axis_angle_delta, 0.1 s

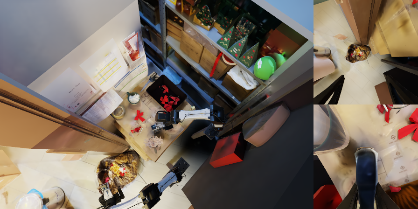R 296 62 74, 12 29 -95, 91 -41 -1, 33. L 238 600 120, 46 -20 -87, -39 -92 1, 95. Camera 189 235 1351, 19 -20 -96, -72 -69 0

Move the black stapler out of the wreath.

right position: 0.3 0.2 0.7; rotation: 0.62 -0.63 -0.46 0.8; gripper: 0.0
left position: 0.0 0.0 0.0; rotation: -0.88 -0.47 0.03 0.1
